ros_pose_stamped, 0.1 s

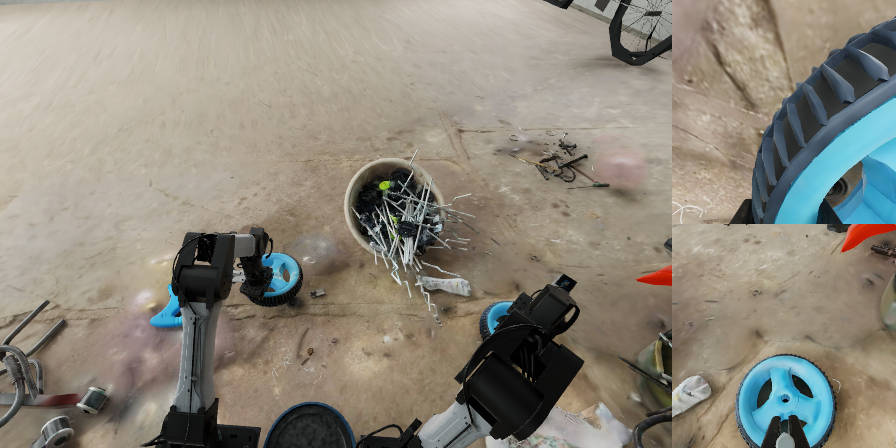R 324 -543 285, 60 -61 -52, -71 -70 0, 6. L 416 209 92, -7 0 -100, 97 -22 -6, 37. Camera -81 -60 1009, 67 4 -75, 6 -100 0
right_pose: {position: {x: 0.3236, y: -0.5435, z: 0.2854}, orientation: {x: 0.805, y: -0.338, z: 0.450, w: 0.187}}
right_gripper: {position: 0.0065}
left_pose: {position: {x: 0.4158, y: 0.2087, z: 0.0923}, orientation: {x: -0.781, y: -0.624, z: 0.026, w: 0.020}}
left_gripper: {position: 0.0375}

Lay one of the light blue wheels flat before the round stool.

right_pose: {position: {x: 0.3054, y: -0.5211, z: 0.2812}, orientation: {x: 0.814, y: -0.339, z: 0.437, w: 0.177}}
right_gripper: {position: 0.0000}
left_pose: {position: {x: 0.4156, y: 0.1939, z: 0.1255}, orientation: {x: -0.794, y: -0.607, z: 0.005, w: 0.004}}
left_gripper: {position: 0.0000}
